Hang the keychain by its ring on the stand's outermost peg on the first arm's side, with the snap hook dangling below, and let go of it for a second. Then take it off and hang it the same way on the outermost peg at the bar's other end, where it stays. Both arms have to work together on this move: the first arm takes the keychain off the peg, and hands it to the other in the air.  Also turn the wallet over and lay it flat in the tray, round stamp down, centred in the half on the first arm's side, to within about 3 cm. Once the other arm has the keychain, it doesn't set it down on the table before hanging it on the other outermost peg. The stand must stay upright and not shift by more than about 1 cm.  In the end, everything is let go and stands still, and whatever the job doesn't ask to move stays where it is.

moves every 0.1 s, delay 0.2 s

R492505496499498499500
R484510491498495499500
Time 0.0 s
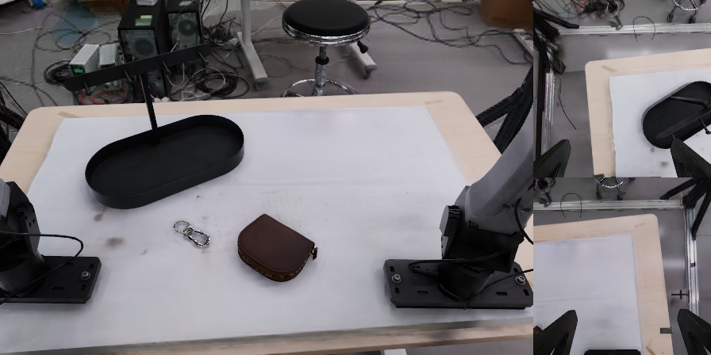C545 R580557399501587550600500498092 L402559402502587548600500497092

R474514485497493498500
R470513482498493497500
R468513481499493497500
R479509487500497498500
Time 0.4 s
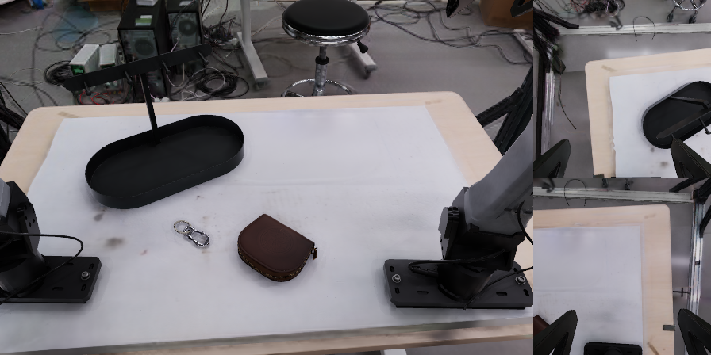C545 R573562396497589545600500506092 L402559402502587548600500497092

R480509488500498498500
R476511487499498498500
R473513485499497498500
R473513484499498498500
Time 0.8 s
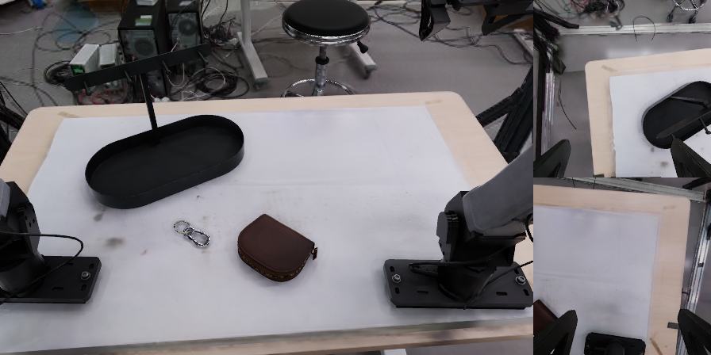C545 R564568390496591540599497517092 L402559402502587548600500497092

R472514484500499498500
R471514484499499498500
R481509489500501499500
R481509490501501499500
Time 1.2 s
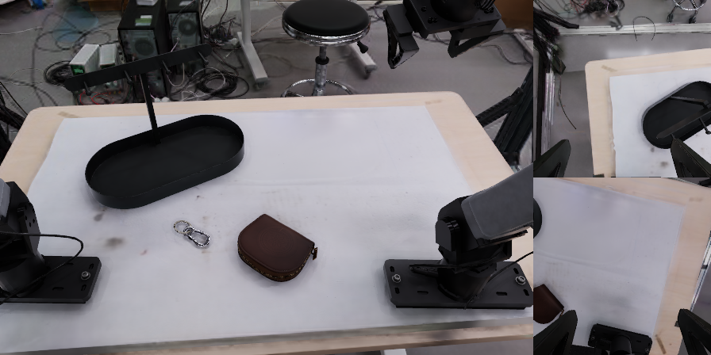C545 R552574384495593535596495527092 L402559402502587548600500497092

R476512488500500499500
R470515485499498499500
R479510490
R478511491500501500500
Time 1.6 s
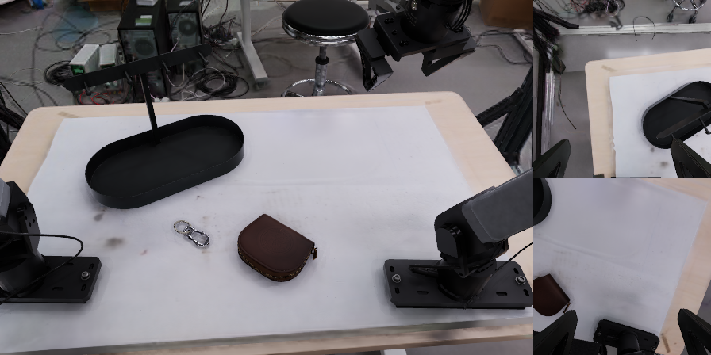C545 R544579379495595531594494535092 L402559402502587548600500497092

R474514490499500499500
R468518486498498499500
R477514491
R477513491499500499500
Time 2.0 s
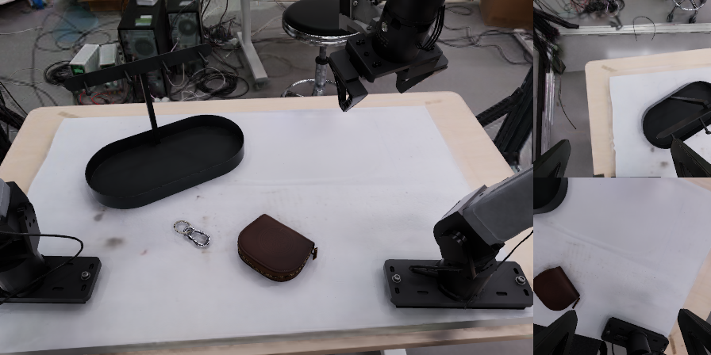C545 R535584374494596528591493541092 L402559402502587548600500497092

R474514489499499499500
R470517487498497498500
R470519486497497498500
R468519486497496499500
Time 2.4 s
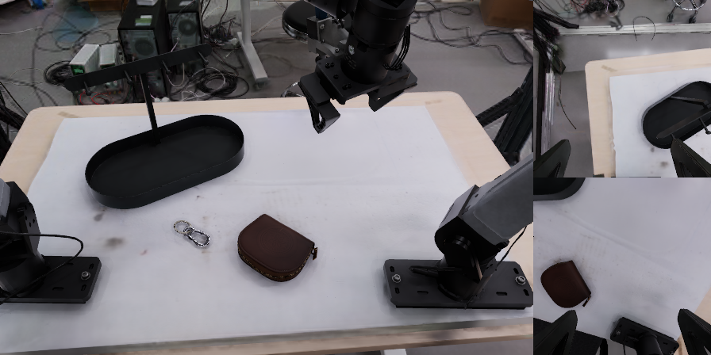C545 R526589369495597525588493547092 L402559402502587548600500497092

R467520484497496499500
R476515488497498499500
R475516487496497499500
R471517485496495499500
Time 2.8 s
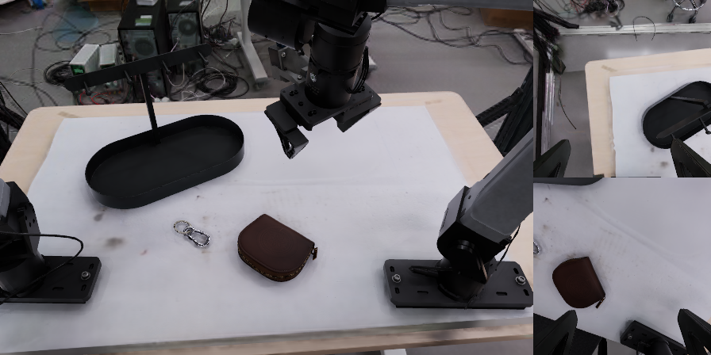C545 R515595364496598521583492555092 L402559402502587548600500497092

R465521482494492499500
R473514486495495500500
R472513487495493501500
R467513486495491502500
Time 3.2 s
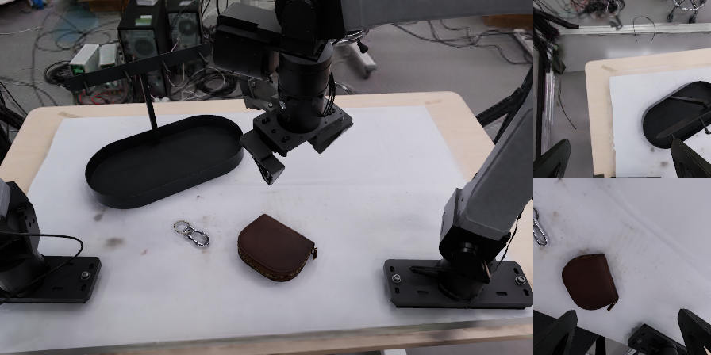C545 R508603359500599515578491562092 L402559402502587548600500497092

R463516485494488501500
R473510489495491501500
R477509492494490501500
R478508494494489502500
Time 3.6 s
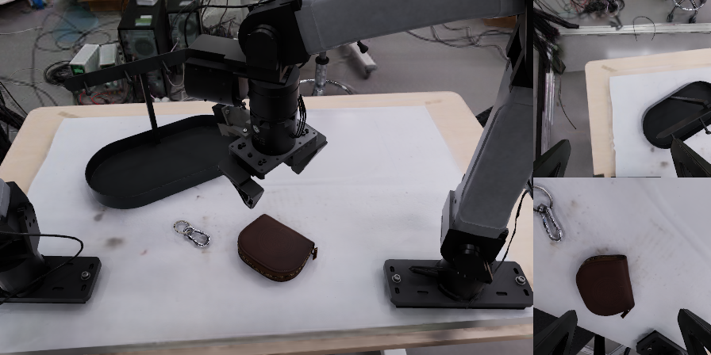C545 R501610355502600509572492568092 L402559402502587548600500497092

R478510494494488502500
R483510495496490502500
R486508496497493503500
R488506497498495503500
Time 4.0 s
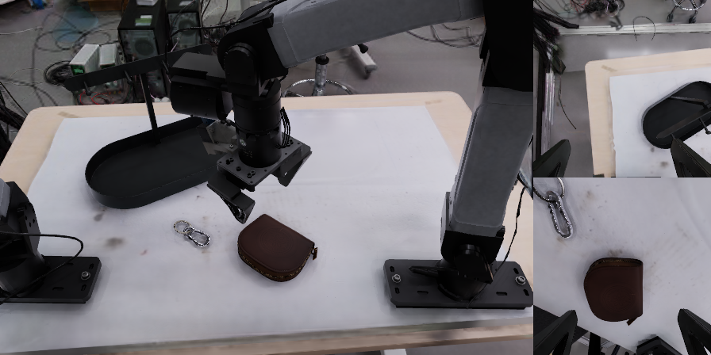C545 R497615353504600503566495575092 L402559402502587548600500497092

R492507497498496502500
R494507497499497501500
R497509497
R498511497
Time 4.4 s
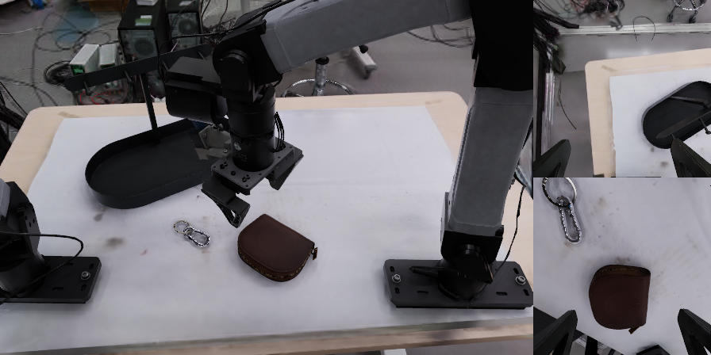C545 R495617354501600502563498578092 L402559402502587548600500497092

R498511497
R498508497
R497505497
R497503498
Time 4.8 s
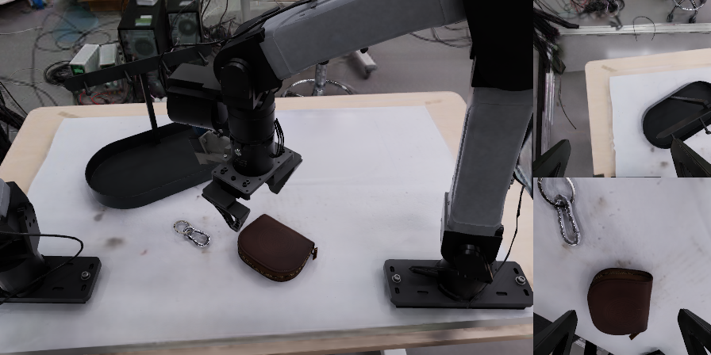C545 R495619353501600502562498578092 L402559402502587548600500497092

R497503498
R497503498
R497503498
R498503497
R499502498
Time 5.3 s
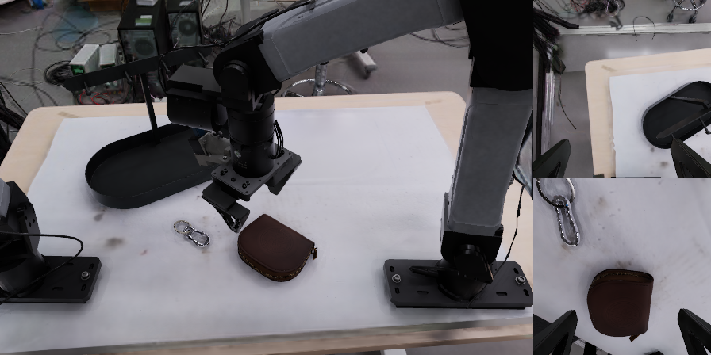C545 R494619353501600502562498578092 L402559402502587548600500497092

hold
hold
hold
R499506499
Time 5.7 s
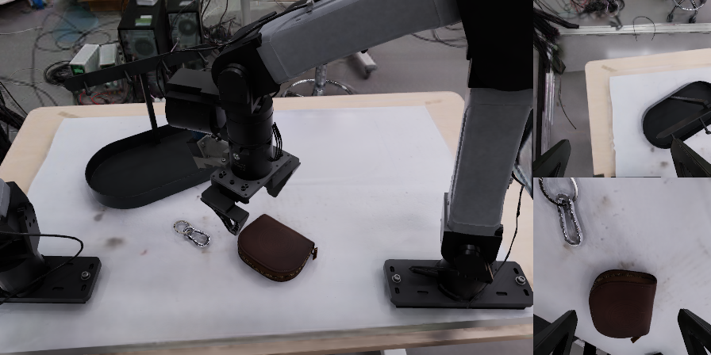C545 R494620353501600501561498579092 L402559402502587548600500497092

R499511499
R501519498
R502521498
R502520498
R501516498
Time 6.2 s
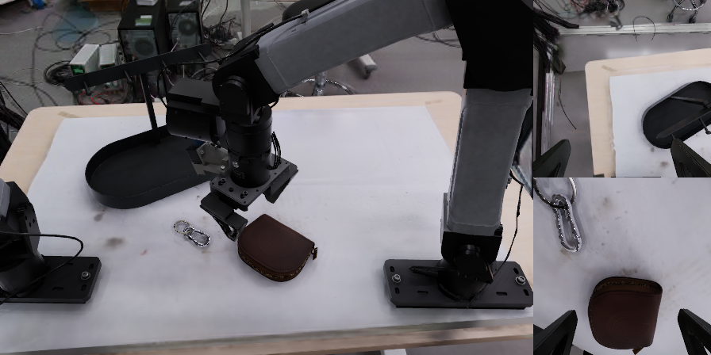C545 R493624353500600502561499579092 L402559402502587548600500497092

R501512499
R501510499
R501509500
R501508500
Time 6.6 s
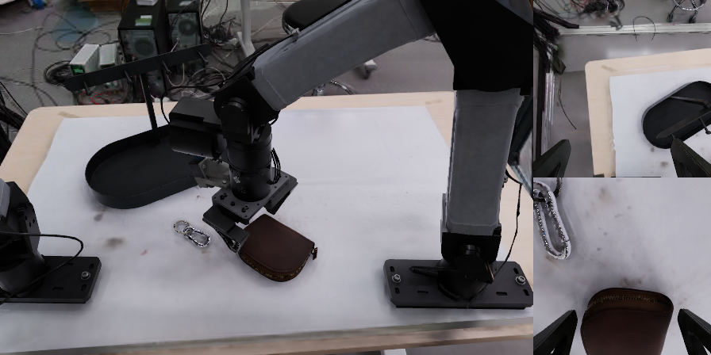C545 R494630352501600501561498580092 L402559402502587548600500497092

R501508500
R500508500
R500506500
R501503500499501500472
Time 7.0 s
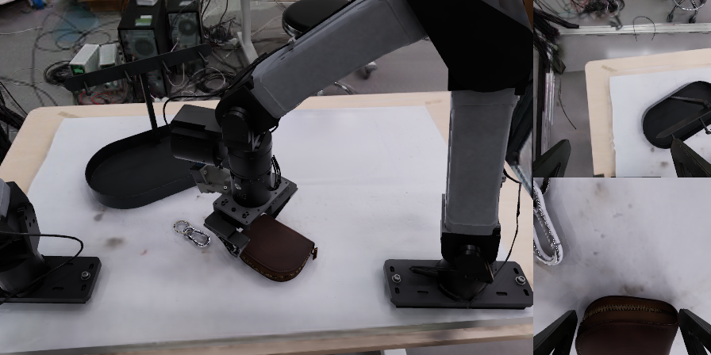C545 R494633352501600501561498580092 L402559402502587548600500497092

R500500500499501500472
R500500500500501500481
R500500500500501500481
R500500500500501500481
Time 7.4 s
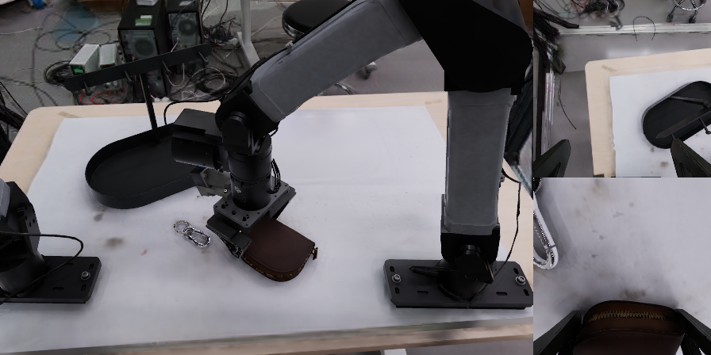C545 R494634352501600501561498580084 L402559402502587548600500497092

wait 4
R500491500 L512496504503500501500
R500482501499502501490 L524492508506500503500
R498479501499505505490 L535490509510500502500
R492475503499508511490 L538489505512497501500
R490472504499510514490 L538488502513495500500
R494477504499508512490 L524490500510494500500
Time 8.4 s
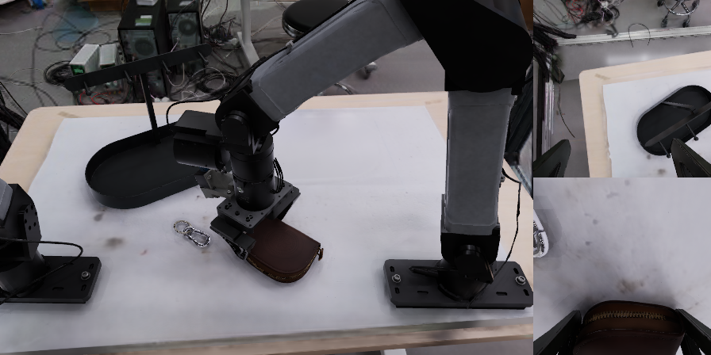C545 R496633351503600499562499579084 L411558406503584554600502492092

R497482504498509511490 L523493497510493498500
R498484504498511512490 L527495496512493497500
R497482505498513513490 L536494494513495496500
R497482505498510511490 L523494494510494496500
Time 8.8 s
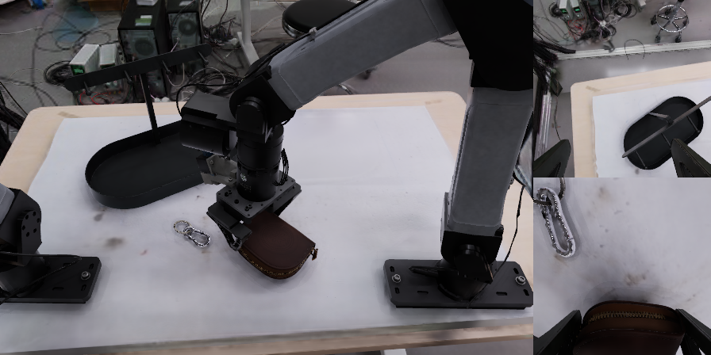C545 R494629351492600498567507574084 L423556406503578563600503492092

R497482506498510512490 L521495493510493494500
R497482506497511513490 L526496491512494493500
R498480506497512514490 L534496487513495491500
R497482505497510512490 L521496490510494493500
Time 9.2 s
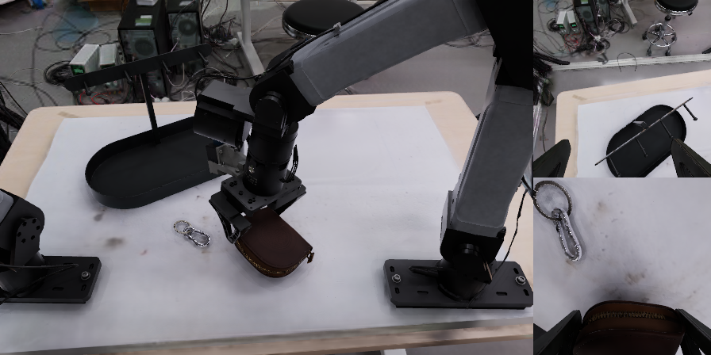C545 R494627352482598497573515567084 L435555404507570571600500491092

R497482505497510512490 L519497489510493491500
R497482506496511513490 L523497487511494489500
R497479508496512515490 L530498482512496487500
R497481506497509512490 L517497488509494489500
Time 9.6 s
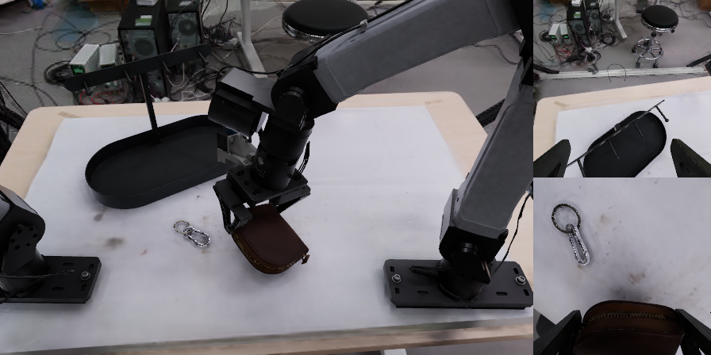C545 R493624352471596496577526559084 L446556400513562578599493490092

R498480506496509512490 L515498486508494488500
R497480507496510514490 L520498483509495486500
R497478509496511515490 L524499479509497484500
R497475509495511517490 L523500478509496482500
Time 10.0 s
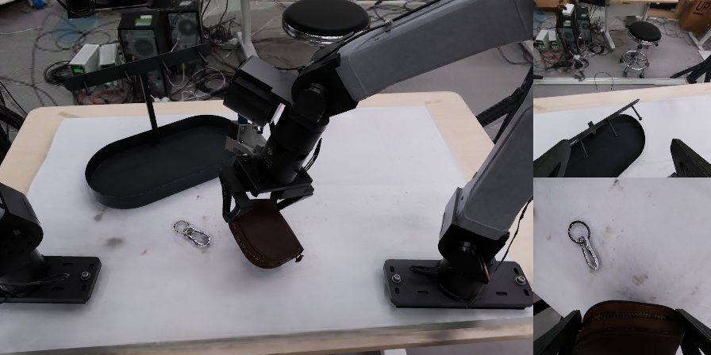C545 R493621354460592496579536550084 L457557394520553583598483488092

R496474510494512518490 L521501476508496480500
R497477508494510516490 L515501479507496483500
R497475509493510517490 L513502478505496481500
R497472511493511519490 L515502474505497478500
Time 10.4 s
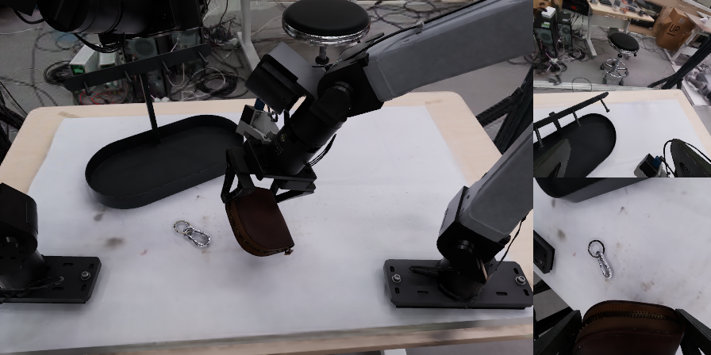C545 R492617357446584498577551539084 L468559386531541585593467482092

R498475509494509516490 L510501480504497482500
R497473509494508517490 L507503480503497481500
R497471512493508520490 L507503477502498478500
R497466516492509523490 L507510471500501476500
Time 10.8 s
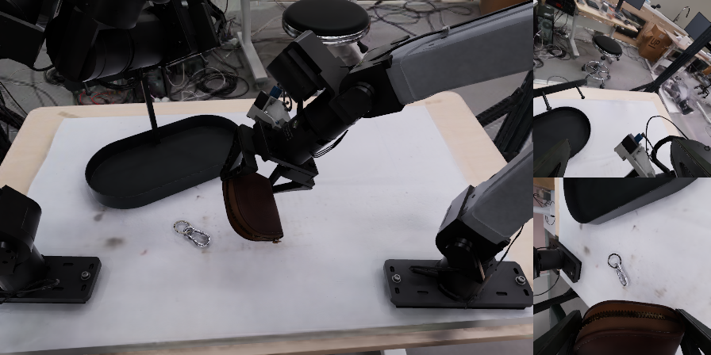C545 R491612360432574500571565528084 L475561377540531586584451479092

R497463515491509525490 L504514472499501477500
R497461515490507525490 L499517474498501477500
R498461515490505525490 L496518476497501478500
R497460516490503525490 L491518478495502479500
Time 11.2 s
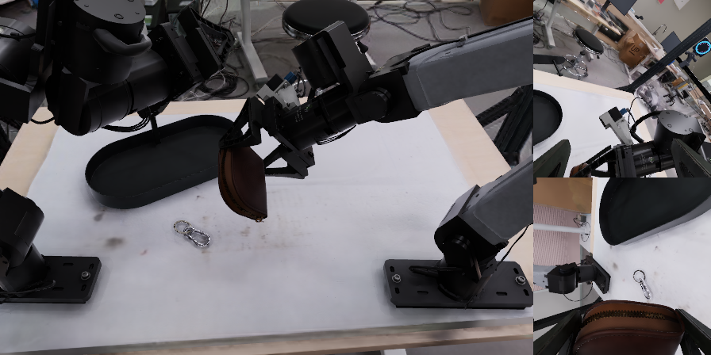C545 R489604366417555505555581518084 L479564367551519584568431475092

R498459516490502525490 L489518480494502479500
R498461517490500524490 L486517483492503478500
R498464518490498523490 L485519486492503480500
R500478511490497515490 L488513492494501486500
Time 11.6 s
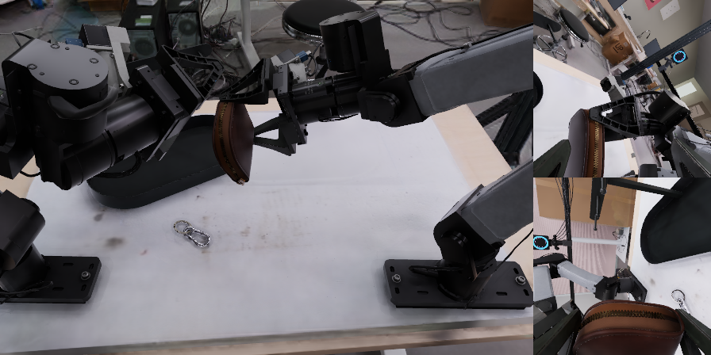C545 R486590374404528508529595513084 L478571359559511580548416476092

R500478511491495513490 L488509494493502487500
R500472514494495514490 L487506494492503485500
R500471516496496514490 L489507493492503485500
R499470515497495512490 L494500498493502487500
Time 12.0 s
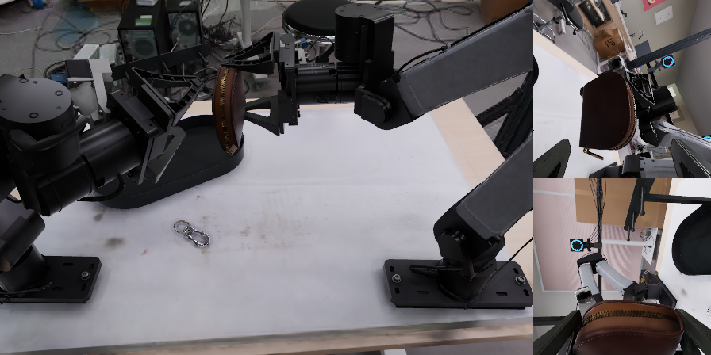C545 R485582379400508505508599508084 L474575356563506577533408480092

R498468515499495511490 L499496502495501491500
R498468515500496510490 L501494504495501492500
R499472513500497508490 L502494503496502493500
R500479510500498505490 L502495502497502494500
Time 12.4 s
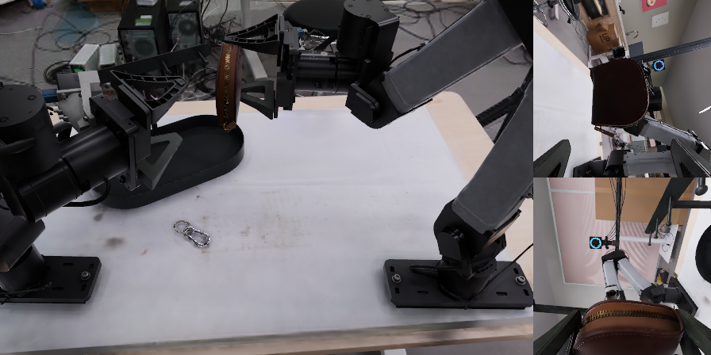C545 R484576383400495500495600507084 L472575355565503576520403486092

R501483508501499504490 L504494502498502495500
R501485507502501503490 L505494503498502497500
R501485508503501503490 L506494504499502497500
R502485508503502503490 L508492503499502497500
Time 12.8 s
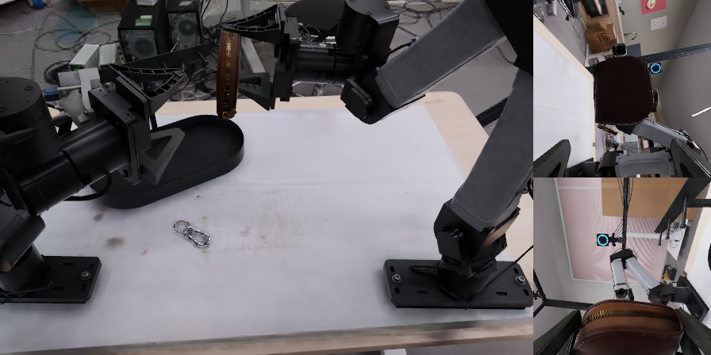C545 R484573384400491497491599504084 L472574357565501576515402489092

R501485508503502503490 L509490502499503497500
R501488506503502502490 L509489502499503497500
R501491504503501501490 L507487501499502496500
R501495502 L506487500499502496500
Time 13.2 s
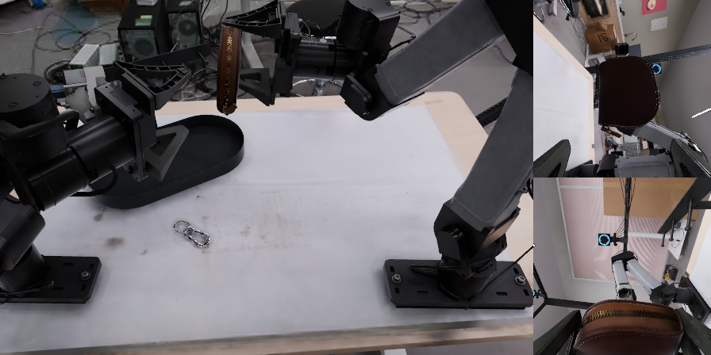C545 R484571385401490497489599505084 L474574358565501576515402489092

R501497501 L504486499499502496500
R501497499 L503486499499502496500
R501497499 L503486499499501496500
R501497499 L503486500499501496500
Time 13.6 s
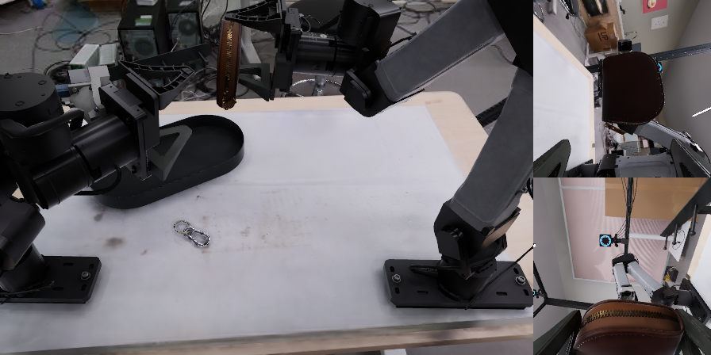C545 R484570386401489497489599505084 L474574359566502575515402489092

R501497499 L502489500499501497500
R501497499 L501495500
L501498499
hold
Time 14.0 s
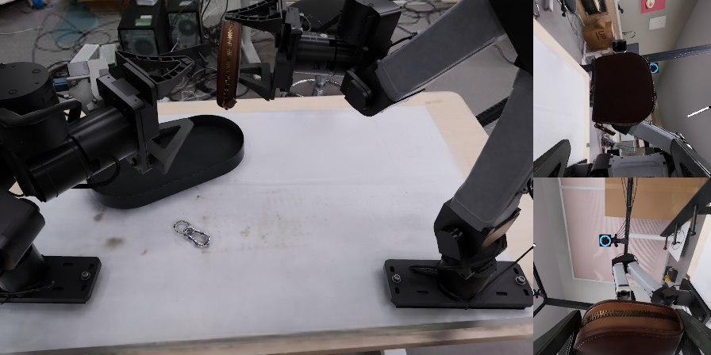C545 R484570386401489497489599506084 L475571359566500575512401490092

hold
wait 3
L504501504
L509502508
L515502514499500500500
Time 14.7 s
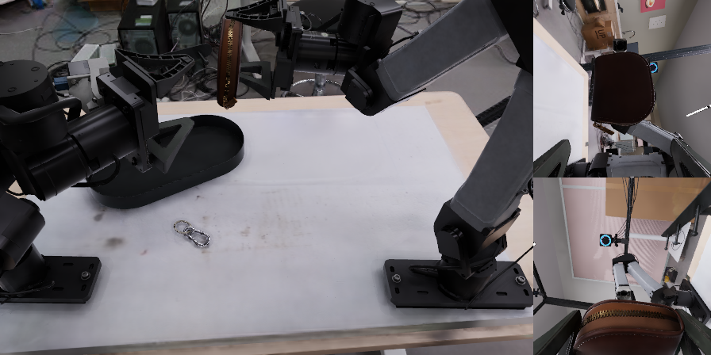C545 R484569386401489497489599507084 L475571359567500575511401490092

L518502514
L518501512
L516499509499503499500
L513498507499503499500
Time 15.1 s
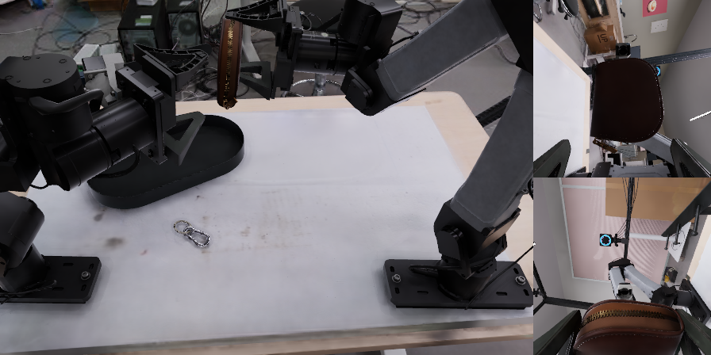C545 R484569386401489497489599507084 L479572364564501576513401491092

L511496506500503498500
L509496505
L508497505
L506497504
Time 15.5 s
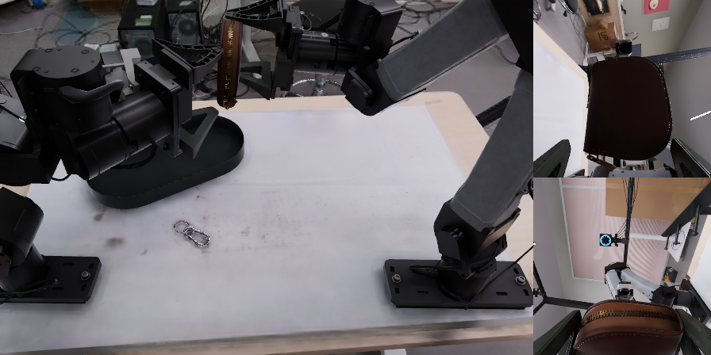C545 R484569386401489497489599507084 L483572367566502575513401492092

L506496504
L506497505
L505498504
L503498502500500500472
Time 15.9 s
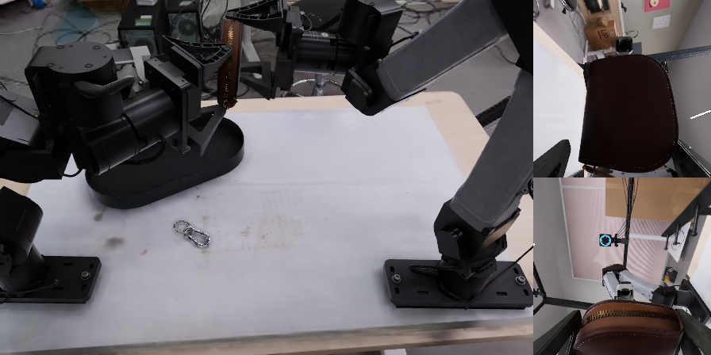C545 R484570386401489497489599507084 L485572368566503575513401492092

L501498501500500500472
L499501501500499500481
L499501501500499500481
L499501501500499500481
